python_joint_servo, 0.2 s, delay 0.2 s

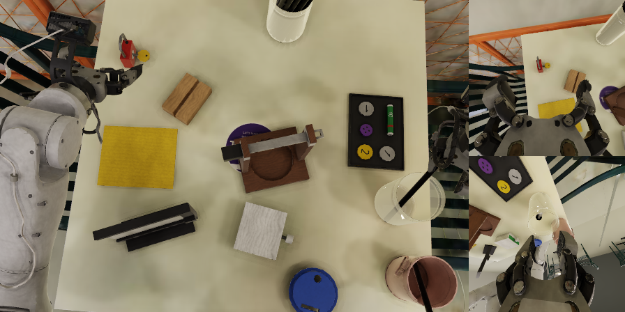R joints 56 -56 -82 -92 70 36 55, 373 -381 206, -19 -5 -98, -47 -87 13, 45. L joints 70 -77 -85 -105 73 1 -61, 553 244 195, 80 -11 -59, -15 -99 -1, 120. Camera 215 -20 915, 23 2 -97, 7 -100 0
right.servo_j([0.971, -0.977, -1.431, -1.603, 1.213, 0.627, 0.956])
right.gripper.move(0.045)
left.servo_j([1.228, -1.335, -1.480, -1.841, 1.282, 0.010, -1.064])
left.gripper.move(0.120)

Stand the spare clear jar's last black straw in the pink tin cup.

right.servo_j([0.921, -0.979, -1.402, -1.539, 1.243, 0.649, 0.926])
